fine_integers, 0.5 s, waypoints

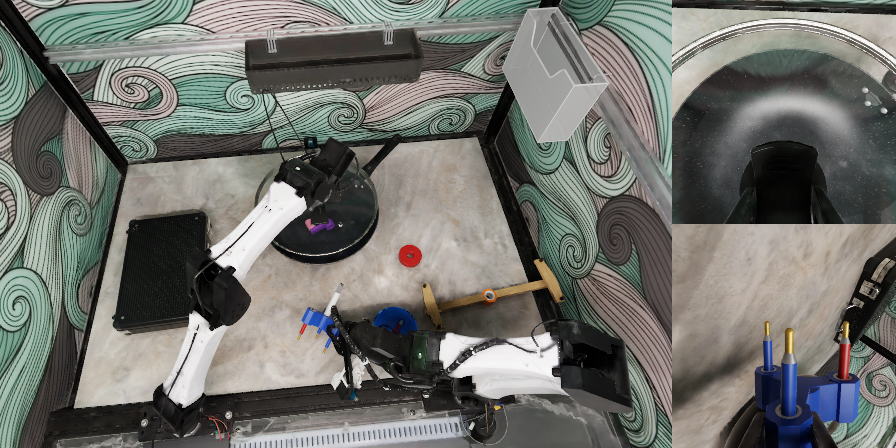R 135 -30 100, 50 61 -62, 1 71 70, 24. L 455 -12 186, 59 4 -81, 6 -100 -1, 32. Camera -116 -31 968, 52 -2 -86, -9 -100 -3
13534,-3029,10035,2770,24507,10052,2380,45498,-1217,18570,-29607,-851,-9633,3217

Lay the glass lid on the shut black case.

13536,-3031,10034,2758,24507,10043,0,40658,17407,20524,-29796,-119,-9708,0
